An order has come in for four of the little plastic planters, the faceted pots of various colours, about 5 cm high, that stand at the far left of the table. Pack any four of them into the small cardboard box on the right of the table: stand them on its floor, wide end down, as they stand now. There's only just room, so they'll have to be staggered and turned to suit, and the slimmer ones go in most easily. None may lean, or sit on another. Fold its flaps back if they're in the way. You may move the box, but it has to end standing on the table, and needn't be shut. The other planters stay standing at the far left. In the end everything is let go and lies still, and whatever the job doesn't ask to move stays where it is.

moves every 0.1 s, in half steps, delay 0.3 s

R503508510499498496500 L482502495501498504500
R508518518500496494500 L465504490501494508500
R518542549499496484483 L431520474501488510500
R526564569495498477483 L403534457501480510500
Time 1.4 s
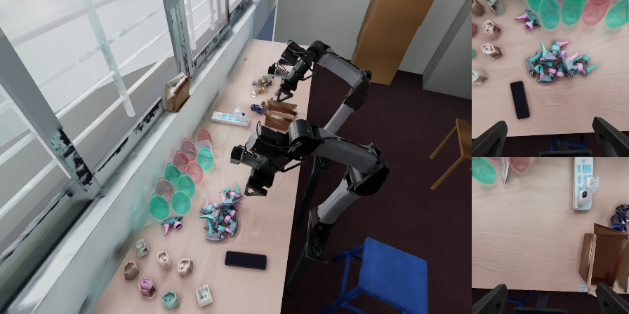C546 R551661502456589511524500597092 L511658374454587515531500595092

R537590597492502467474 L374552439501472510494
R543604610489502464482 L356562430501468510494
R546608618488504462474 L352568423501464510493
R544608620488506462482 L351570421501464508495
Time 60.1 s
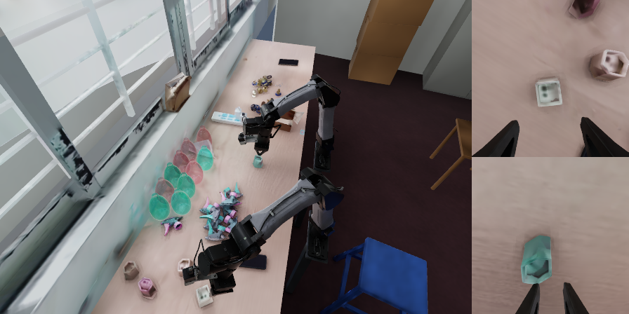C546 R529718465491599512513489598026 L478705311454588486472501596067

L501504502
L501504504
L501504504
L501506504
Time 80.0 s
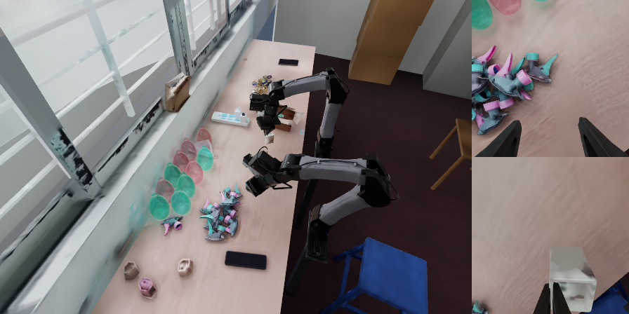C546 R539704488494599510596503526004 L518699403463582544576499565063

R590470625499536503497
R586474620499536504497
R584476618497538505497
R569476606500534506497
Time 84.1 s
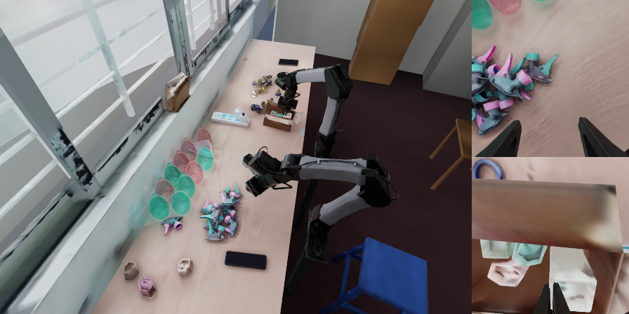C546 R570716540497599514594508466004 L518699403463582544576499565063

R513544481494498489497
R513538481493498490497
R515534481493498490497
R514530483494498489497
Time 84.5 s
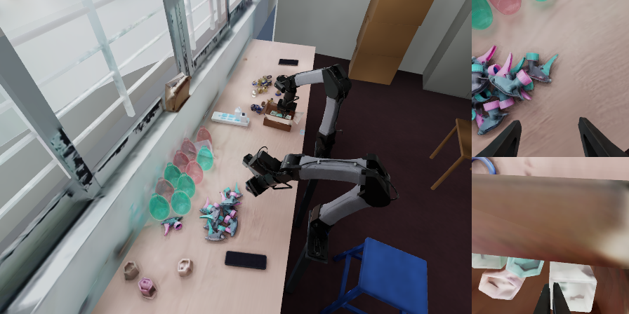C546 R570720540497599514594508466004 L518699403463582544576499565063

R514530483495498491497
R513530481495498491497
R515530481494498489497
R512522486495498491497
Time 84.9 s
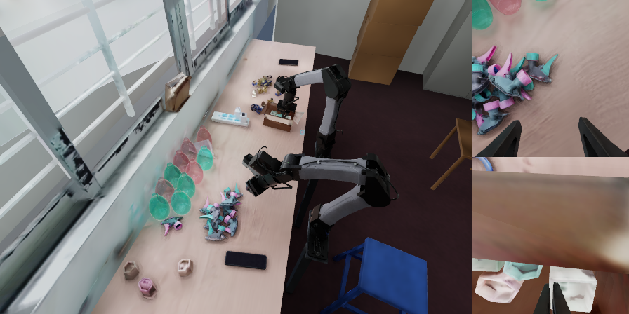C546 R570721540497599514594508466004 L518699403463582544576499565063

R508512493498498492497
R508506498
R506504500
R506504500
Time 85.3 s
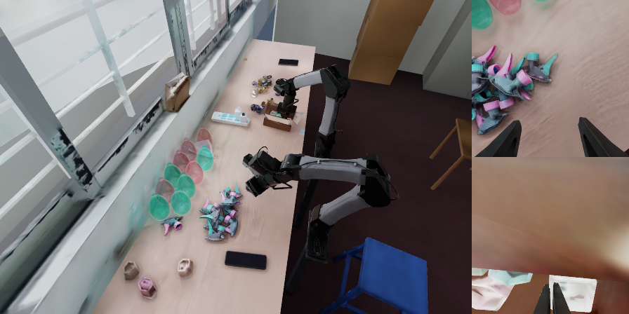C546 R571724538499599512594505467004 L518699403463582544576499565063

R506504500
R506504500
R506504500
R506504500
R506504500
R506502500
R506502498
R506502498499502498514
R504502499499502498510
R502502499499500498507
hold
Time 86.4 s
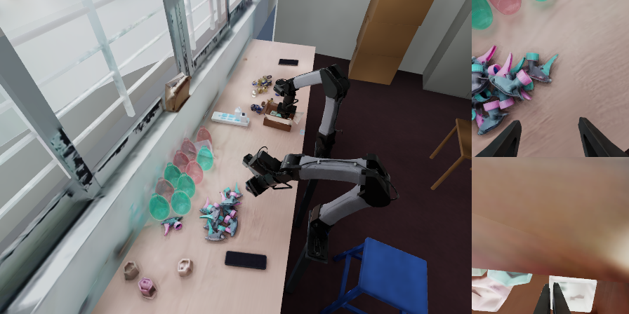C546 R571725538500599512595504468005 L518699403463582544576499565063

R499500496
R498500494
R498500494
R498500494
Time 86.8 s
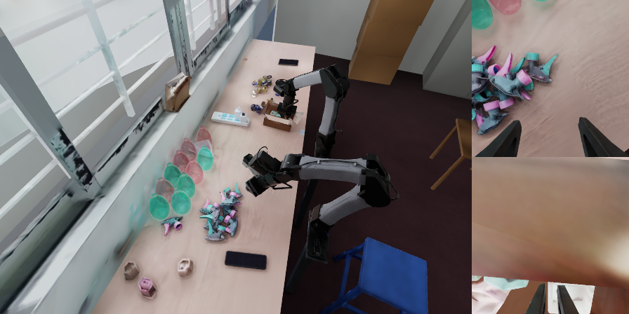C546 R572725539501599513595503468014 L518699403463582544576499565063

R500490494
R499480492
R501466491496502501500
R503452489494502500500
R503414489494500500500
R495380491495500506500
R490354495499500509518
R493344490499502509518
R495366485499500509518
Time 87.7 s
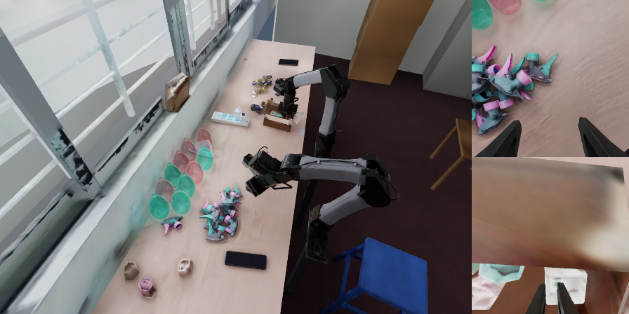C546 R573721538506599511595498468014 L518699403463582544576499565063

R498392482499502511509
R502430474497502509505
R501446477499502509500
R496452480501502510500
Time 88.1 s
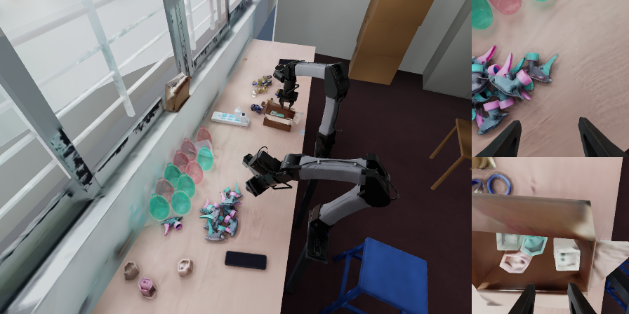C546 R571704541505599513595500468037 L518699403463582544576499565063

R491452486504502513500
R488452489504502513500
R489452491505502515500
R489458491504500513500
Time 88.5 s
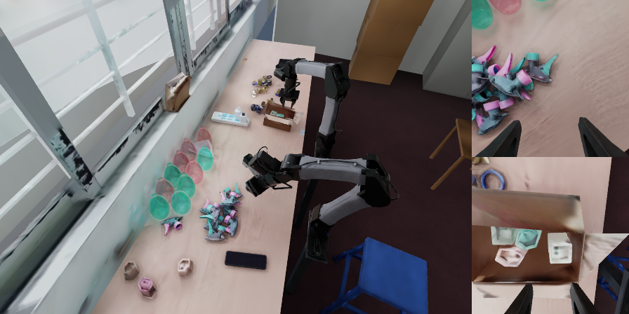C546 R573703540507599510595497468040 L518699403463582544576499565063

R488474489499500511500
R491492490496500508500
R489504493495500506500
R492506496
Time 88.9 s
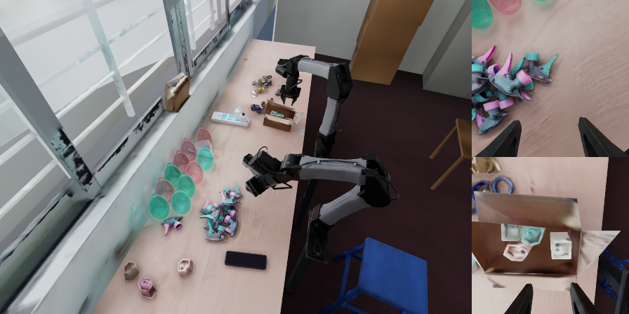C546 R573697539504599514595501468040 L518699403463582544576499565063

R495506497
R498504501
R499504503
R501504502
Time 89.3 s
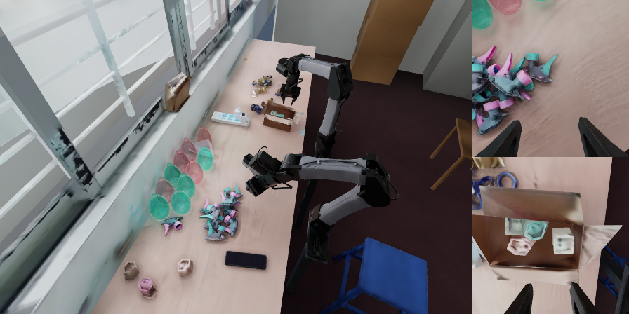C546 R572696538501599513595503468040 L518699403463582544576499565063

R501504502
R501504502
R501504502
R501504502
R501504502
R501504502
R501504502
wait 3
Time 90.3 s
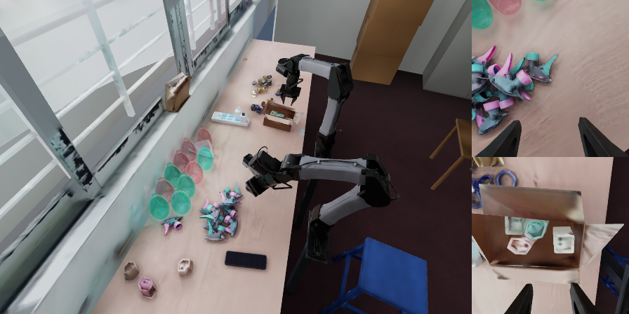C546 R572696538501599512595503468040 L518699403463582544576499565063

hold
hold
hold
hold
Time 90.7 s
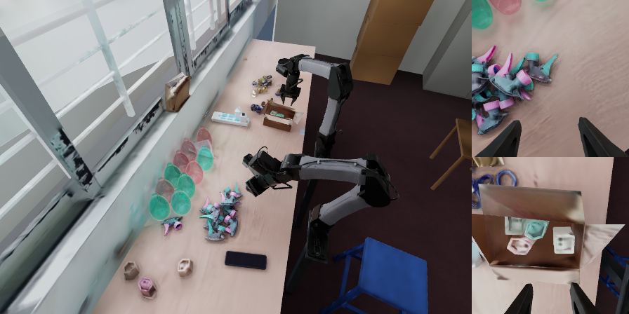C546 R571696538501599512595503468040 L518699403463582544576499565063

hold
hold
hold
hold
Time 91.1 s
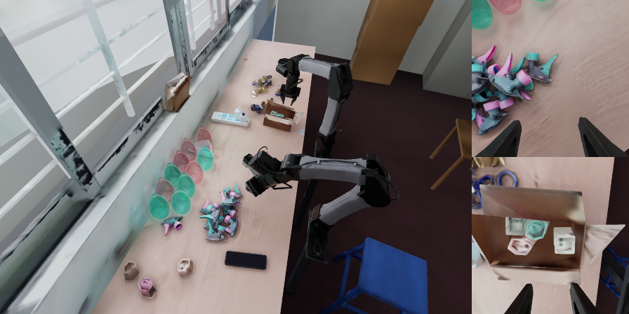C546 R571696538500599512595504468040 L518699403463582544576499565063

hold
hold
hold
hold
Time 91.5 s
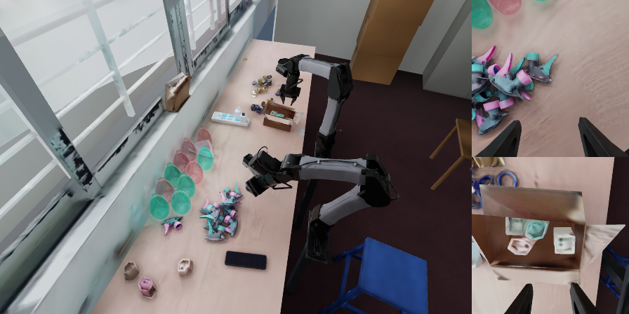C546 R571696538500599512595504468040 L518699403463582544576499565063

hold
hold
hold
hold
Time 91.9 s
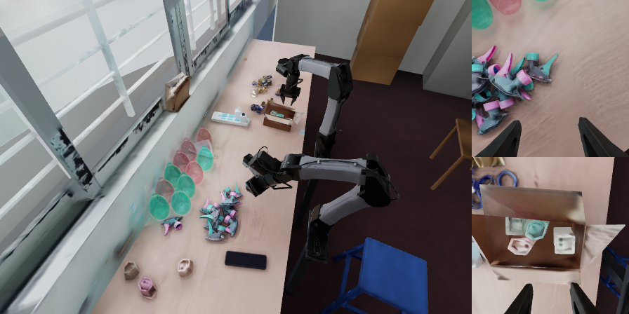C546 R571696538500599512595504468040 L518699403463582544576499565063

done
